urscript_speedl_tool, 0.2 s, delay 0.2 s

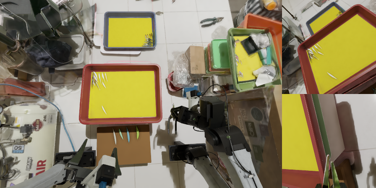R 176 573 19, -47 83 31, 82 53 -19, 22. L -110 394 -97, 13 52 85, 83 41 -38, 92. Camera 912, 3 98 17, 100 -3 0

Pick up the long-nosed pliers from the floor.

speedl(in_tool([-0.031, -0.060, -0.058, 0.12, 0.04, 0.39]), a=5) # right
rq_move(211) # right
speedl(in_tool([0.040, 0.120, -0.014, -0.01, 0.25, 0.26]), a=5) # left
rq_move(0) # left
